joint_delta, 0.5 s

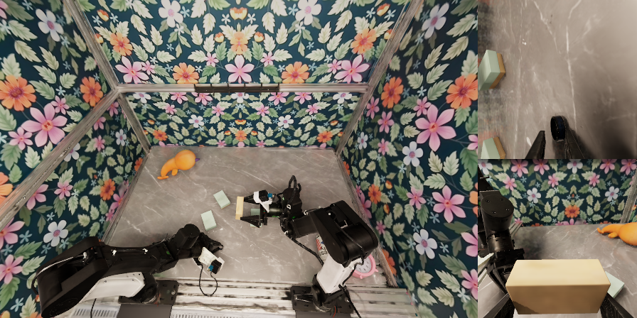R joints 22 100 29 65 -66 -5, 261 -34 156, 4 100 -5, 100 -4 -2, 75. L joints -48 72 9 20 13 77, 159 76 22, 32 -67 -67, -64 38 -67, 19. Camera -103 -46 853, 67 5 -74, 4 -100 -3

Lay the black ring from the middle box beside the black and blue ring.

R500500500500500500497 L562337514344570568501
